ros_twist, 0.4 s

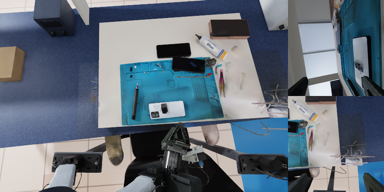R 280 -443 297, 45 2 -89, 1 -100 -1, 92. L 150 -13 103, 95 -25 -21, -20 7 -98, 91. Camera 162 109 619, 21 1 -98, 1 -100 0

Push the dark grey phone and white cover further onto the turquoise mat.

right_twist: {linear: {x: 0.000, y: 0.000, z: 0.000}, angular: {x: 0.00, y: 0.00, z: 0.00}}
right_gripper: {position: 0.092}
left_twist: {linear: {x: -0.001, y: -0.001, z: 0.002}, angular: {x: 0.00, y: 0.00, z: 0.00}}
left_gripper: {position: 0.092}
